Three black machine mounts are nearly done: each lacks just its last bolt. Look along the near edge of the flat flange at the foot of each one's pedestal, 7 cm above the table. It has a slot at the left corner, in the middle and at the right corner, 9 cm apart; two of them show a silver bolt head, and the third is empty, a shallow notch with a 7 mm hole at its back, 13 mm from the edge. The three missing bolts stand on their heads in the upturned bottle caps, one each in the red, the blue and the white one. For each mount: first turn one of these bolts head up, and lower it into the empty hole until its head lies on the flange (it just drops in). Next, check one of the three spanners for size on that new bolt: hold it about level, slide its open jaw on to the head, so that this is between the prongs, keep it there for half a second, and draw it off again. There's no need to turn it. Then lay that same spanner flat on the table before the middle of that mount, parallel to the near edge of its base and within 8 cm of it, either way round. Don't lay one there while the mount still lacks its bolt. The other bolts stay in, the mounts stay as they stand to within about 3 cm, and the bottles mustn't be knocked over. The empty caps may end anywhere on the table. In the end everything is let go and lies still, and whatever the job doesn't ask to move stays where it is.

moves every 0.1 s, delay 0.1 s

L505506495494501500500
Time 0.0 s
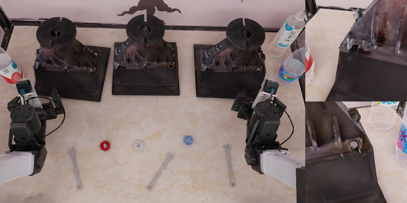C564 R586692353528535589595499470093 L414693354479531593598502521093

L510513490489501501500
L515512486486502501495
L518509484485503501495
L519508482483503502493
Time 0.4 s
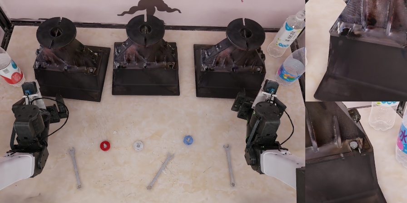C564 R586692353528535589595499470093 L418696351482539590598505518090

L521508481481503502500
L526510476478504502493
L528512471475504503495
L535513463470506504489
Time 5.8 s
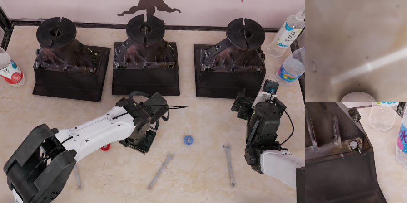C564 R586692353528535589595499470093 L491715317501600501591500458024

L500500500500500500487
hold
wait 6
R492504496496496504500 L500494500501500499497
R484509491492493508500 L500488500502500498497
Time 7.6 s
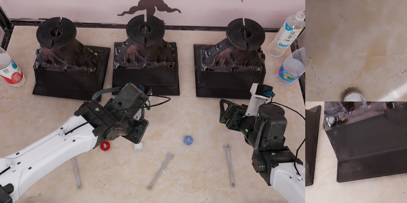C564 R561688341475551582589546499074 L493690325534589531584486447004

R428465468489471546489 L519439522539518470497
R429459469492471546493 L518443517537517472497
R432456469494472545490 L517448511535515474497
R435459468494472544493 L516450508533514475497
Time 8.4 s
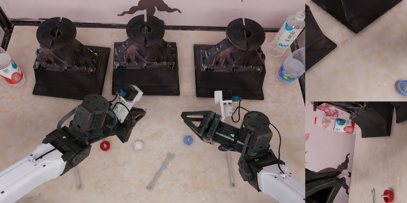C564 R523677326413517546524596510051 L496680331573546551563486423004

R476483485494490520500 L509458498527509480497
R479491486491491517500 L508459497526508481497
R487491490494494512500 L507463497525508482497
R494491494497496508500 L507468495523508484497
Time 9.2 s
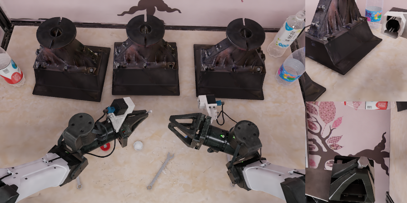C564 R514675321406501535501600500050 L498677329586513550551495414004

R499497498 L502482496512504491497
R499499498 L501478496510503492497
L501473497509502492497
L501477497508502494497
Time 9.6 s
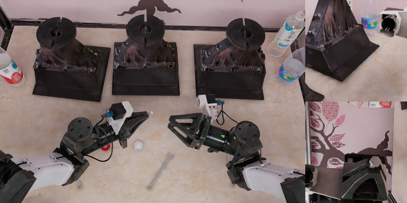C564 R514674321406500534500600501050 L498678329587507548548498413004

L500481497506502495497
L500483497505502495497
L500485497504501496497
L500489498503501497497
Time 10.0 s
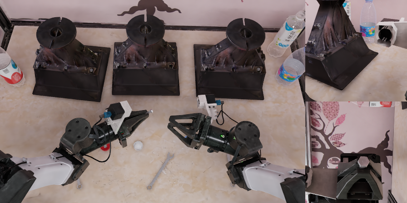C564 R514674321406500534500600501050 L499676328588503547547499412004

L500493498
L500495498
L500496499
L500498500
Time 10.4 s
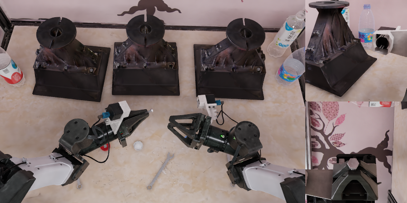C564 R514674321406500534500600501050 L499674328588500547547500412004

hold
hold
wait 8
R500500510499514500500 L500501500493500497497
R501499520499527500500 L500501500487500493497
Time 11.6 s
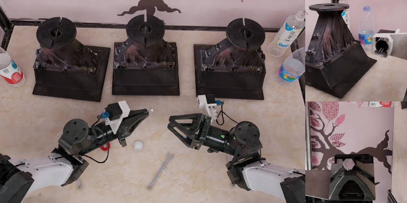C564 R513674321406500535500600501050 L499673328588499547547500412004

R499496521499533501500 L500501500482500490497
R502490523501535501500 L500500500479500488497
R504488523501536502500 L500500500478500487497
R506490522501536502500 L500500500477500487497
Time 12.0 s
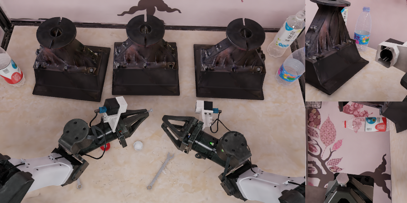C564 R509675322416502554501600499050 L499673328588500547546482413004

R504491521501535502500 L500500501477500487497
R503490521501533502500 L500500500476500487497
R496489523501528502492 L500500500483500490497
R491489526501522502492 L500500500489500494497
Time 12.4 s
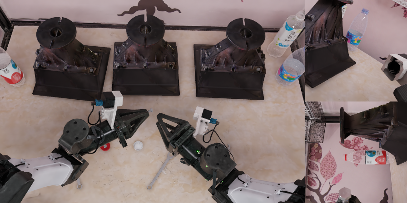C564 R506674324432502574501600499048 L499673328589500547542458420004

R491490525501515502492 L500500500495500497497
R493492521501508501500 L500500500498500498497
R497493515501505501500
R499493510501503501500
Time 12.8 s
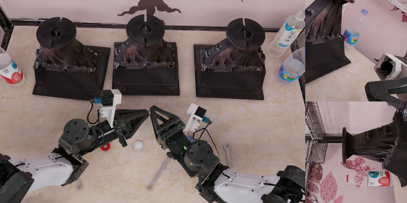C564 R502673330441501581501600500039 L499673328589500547541451423004

R501494508501503501500
R502493507501503501500
R502493507501503501500
R502493507501503501500
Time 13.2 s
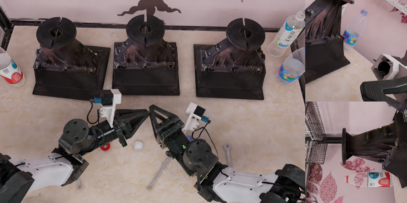C564 R502673330442501581501600500039 L499673328589499547540451423004

R501494505
R501496503
R501499502
hold
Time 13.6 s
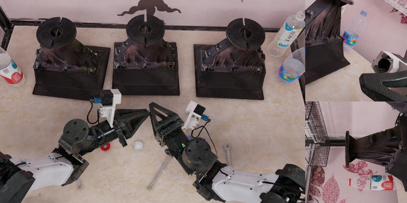C564 R501672331443500582500600500039 L499673328589499546540451423004

hold
hold
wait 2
R500500500500500500462
R500500500500500500462
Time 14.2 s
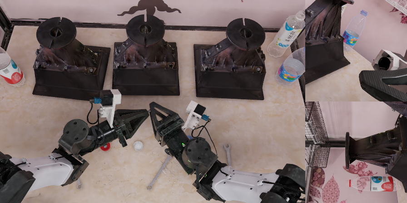C564 R502672331443500582500600500027 L499673328589499547540451423004

R500499500500500500485
R500498500500500501493
R500498500500500501493
R500498500500500501493
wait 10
R500498500
R500498500
R500498500
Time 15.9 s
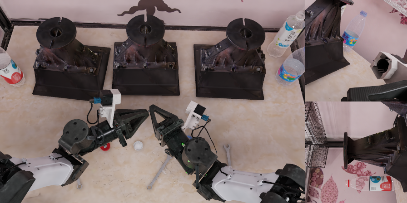C564 R502673331443501582501600499008 L499673328589499547540451423004

R500498500
R500498500
R500498500
R500498500
R500498500
R500498500
R500498500
R500498500
R500498500
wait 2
R500498500
L500500501500500500517
R500498500 L500501501500500500517
L500500500500500500513
R501503499 L500494500
R501506499 L500491500502500497500
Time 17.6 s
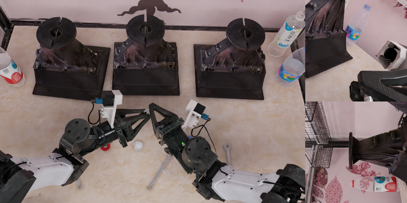C564 R501671332443499582499600501008 L499676328588502547541450424020

R501506499 L500491500502500497500
R501506499 L495492496502500498500
R501506499 L491493492501501498500
R505507501499499498493 L481499487498501500500
R508509503498499497493 L474501484497501502500
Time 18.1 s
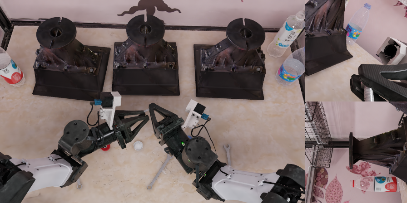C564 R502671332444499583499600501008 L497676326588503547542450424020

R515515510499501489493 L474507484493501506500
R518519514500503482493 L478513485489501510500
R523524523503508468493 L482518487487501513500
R526529529505511456493 L483523487486501515500
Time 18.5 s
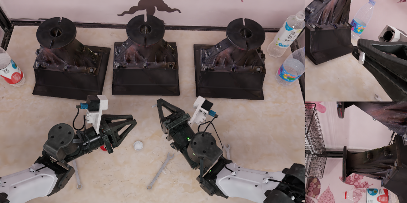C564 R508673337449503586507600501008 L489675323587508548545449427020

R526526534508513449493 L484527488484500517500
R526521537511515445493 L485526488484500518500
R526523538512516443493 L485522489484500520500
R527528538511518442493 L483520490484499521500
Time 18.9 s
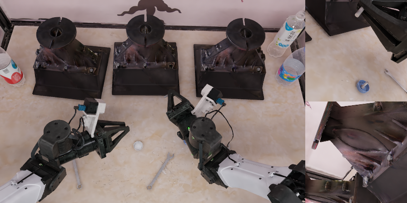C564 R517676347465513593549587506008 L484680320584527546553448433020

R528529538510518441493 L479523489482498525505
R529524538511518442493 L475527487480497528505
R526518535511516447493 L470529484477497534505
R523515532511514451493 L466529481476497538500
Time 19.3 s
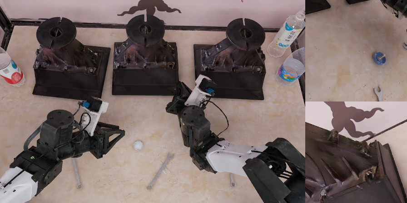C564 R525685358490517598588547501008 L480684318575551542565452441025

R516514525508510459493 L464528480474497541500
R511513520505507465493 L462531476473498544500
R506507512503504477493 L461530475472498545505
R502503507502502487493 L460526475473498545505
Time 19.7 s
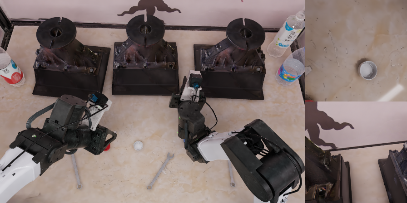C564 R531690366505513599599509494008 L472689317549582530582469452027

R501502503501501493493 L463526480474498542505
R499503503501501496493 L467527484476498540500
R499505503 L477531491482498529500
R499506503 L487531496488498519500
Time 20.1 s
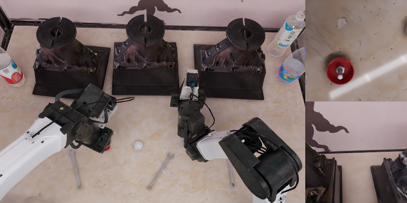C564 R531689367507510599600501493008 L466698315514599509589491456033

R499506501 L491524496493498511500
R499505500 L494518497496497507500
R499502500 L495509496498498504500
L495506495498498504500
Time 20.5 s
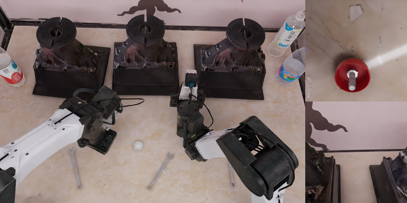C564 R531690367508510599600499492008 L465706315504600502590498456033

L495504493498498504500
L494503493497498504500
L494503492497498504500
L493503492497498504500
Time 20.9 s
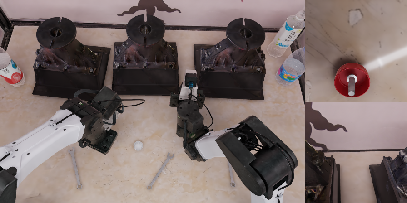C564 R531690367508510599600499492009 L465706315503600503590498456033

L494503493497498503500
L496502494497498502500
L497501496498499502500
L498500497
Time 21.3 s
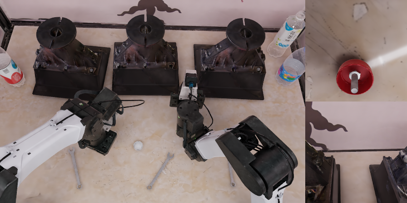C564 R531690367508510599600499492009 L464707314501600502591499458033

hold
hold
hold
hold
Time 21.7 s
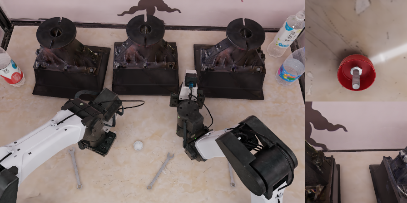C564 R531690367508510599600499492009 L463707314500600501591500458033

hold
R489500517498500499493 L502501504500492499500
R478500533496500498492 L503503507501484499500
R472497542497500498492 L504504509501477499500
R474499539497500498492 L506504512502474498500
R483510526496500498493 L507507515503473497500
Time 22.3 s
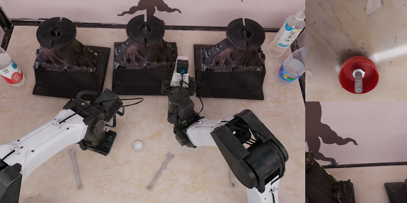C564 R524686378508507599600502492009 L463709313499600499596501471033

R488517516496500498493 L508509516504473497500
R494522506496500498492 L507511514503481497500
R496522502496500498492 L505512511503488498500
R498515500497500499492 L503511507502493498500
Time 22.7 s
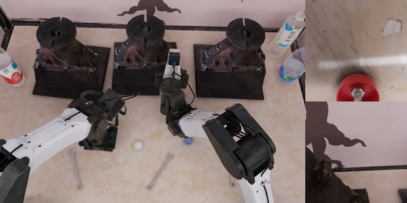C564 R520689384508509599600500492009 L465712316500600500600500492033

R499506501 L500510503501496499500
L500507502
L500504502
R500503500 L500503503
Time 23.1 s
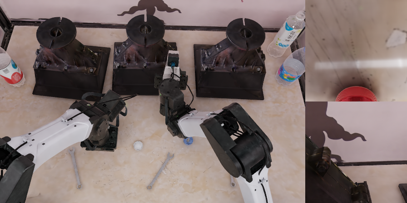C564 R520691384508510599600500492009 L465714316500600500600500496033

R500503500 L500502502
R500503500 L500502502
R500503500 L500502502
R500502500 L500502502
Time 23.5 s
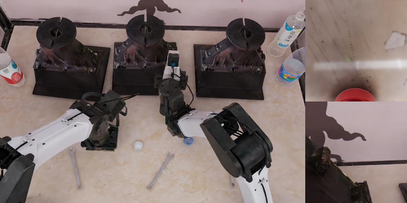C564 R520691384508510599600500492009 L465714316500600501600500496033

L500502501
hold
hold
hold
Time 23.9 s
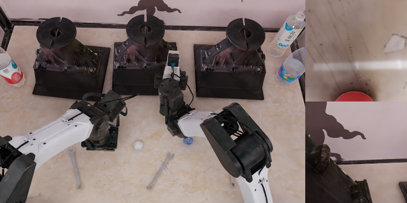C564 R520692384508511599600500492009 L465715317501600501600499496033

hold
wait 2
R501500499501500503492 L500500500499500500467
R501500498501500507492 L500500500499500500467
R501504498501500507493 L500499500500500500488
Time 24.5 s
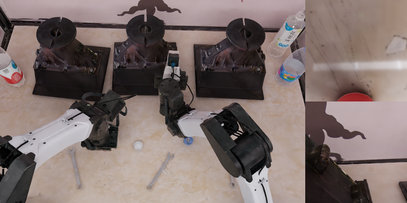C564 R520692384508511599600501491009 L465715317500600501600500497008

R501509498501500505493
R501511499501500503493
R501510498
R501505499
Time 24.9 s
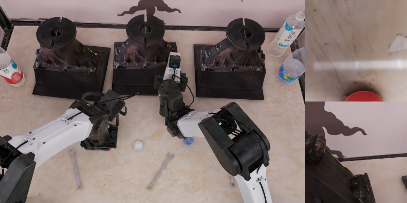C564 R520695384508511599599505491009 L465715317500600501600500497004

R500502499
R500503499
R499504499
R499504500
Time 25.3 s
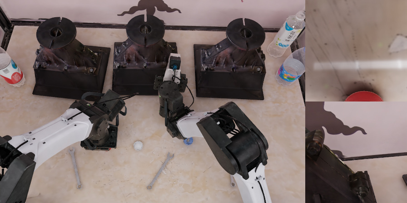C564 R520695384509510599599506491009 L465715317500600501600500497004

R498505500
R497506500
R497507500
R497507500
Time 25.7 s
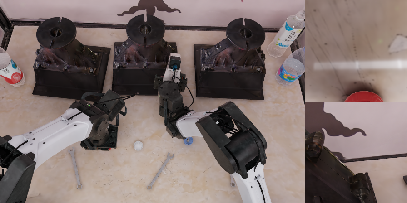C564 R520695385509509599599507490009 L465715317500600501600500497004

R496508499
R500509500
R503510502498498499493
R502511502498498497493
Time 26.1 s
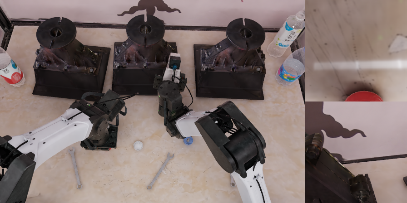C564 R520695385510508599599508490009 L465715317500600501600500497004

R499512502497498495492
R499513503497498494492
R498514504497498493492
R498512502497497492492
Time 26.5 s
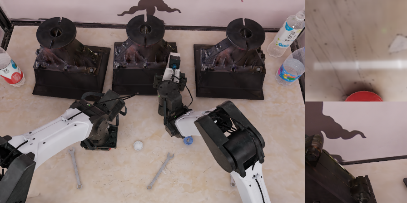C564 R520695386510508599599507489009 L465715317500600501600500497004

R498510500497497493492
R498503499498497495493
R498502499498498496492
R499502499498498496492
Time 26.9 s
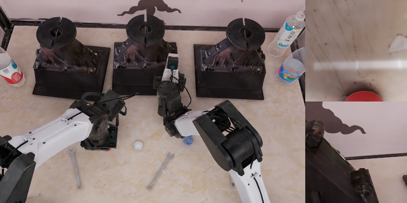C564 R520697386510509599599503490009 L465715317500600501600500497004

R499502499498498497492
R498502499498498497492
R499502499498498497492
R499502499498498497492
R499503499498498497492
R499503499498498498492
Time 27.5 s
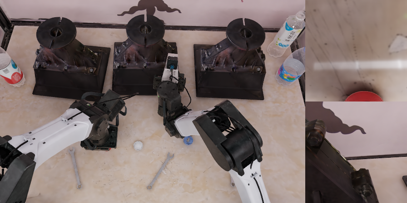C564 R520697386510509599599502490009 L465715317500600501600500497004

R499502499
R499503499
R499503499
R499503499
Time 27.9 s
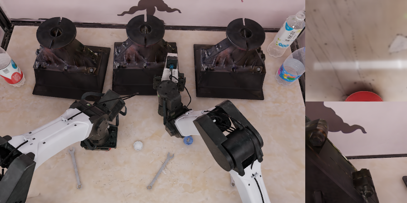C564 R519697386509510599600500491009 L465715317500600501600500497004

R499502499
R500502499
R500502499
R500502499
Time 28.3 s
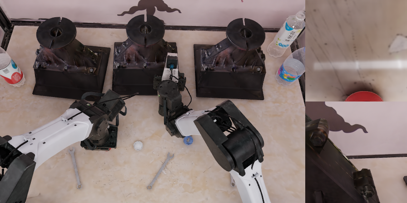C564 R519697386508510599600500492009 L465715317500600501600500497004

R500502499
R501502499
R501502500 L500500500500500500531
R501502500 L500500499500500500531
R501502500 L500500500500500500521
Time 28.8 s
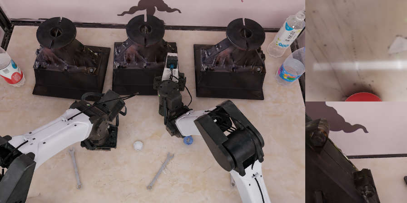C564 R519697386508510599600500492009 L465715316500600501600500497023

R501502500 L501498502
R501502500 L501498502
R501502500 L501498502
R501502500 L501498502
L501498502
R501502500 L501498502
L501498502
L500492499499500500500
L498487497498500501500
L497481495498507501500
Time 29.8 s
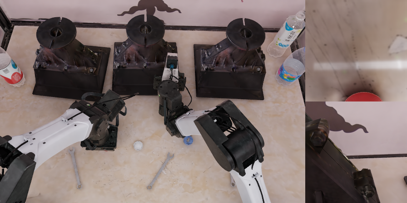C564 R519697386508510599600500492009 L465715317500600501600500497033

L496476493499514501500
L494478492501530500500
L494481491502542499500
L495488493501535499500
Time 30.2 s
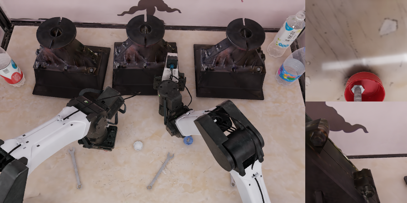C564 R519697386508510599600500492009 L464709316500600500598500482033

L495495493500523500500
L495500494499513501500
L496500494499507501500
L496500495499504501500
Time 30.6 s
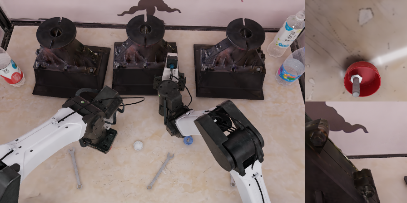C564 R519697386508510599600500492009 L464707316501600502592500461033

L496500495
L496500496
L497500497
hold
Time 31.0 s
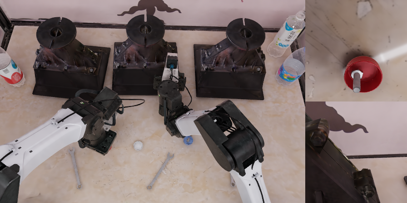C564 R519697386508510599600500492009 L463707314500600501591500458033

hold
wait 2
L501501504500493499500
L503503506501486499500
L504505509501479499500
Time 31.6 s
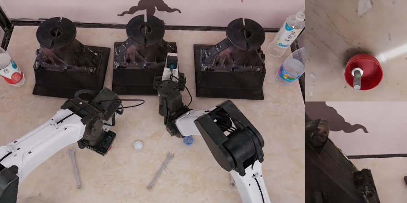C564 R519697386508510599600500492009 L463707314500600501591500459033

L506508512501475499500
L507514513501477499500
L507519513500480499500
L506519510501486499500
